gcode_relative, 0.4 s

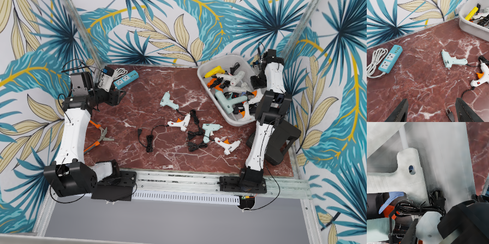R 516 -408 101, 23 -8 -97, 19 -97 13, 28. L 327 282 274, 73 -35 -59, -44 -90 0, 57. Camera -188 -31 951, 48 2 -88, 5 -100 0

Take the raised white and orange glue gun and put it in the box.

T1 G91 G1 X0.0 Y-1.4 Z-0.6 A-0.4 B0.0 C0.4 S54.7
T2 G91 G1 X0.0 Y0.0 Z0.0 A0.0 B0.0 C0.0 S57.8
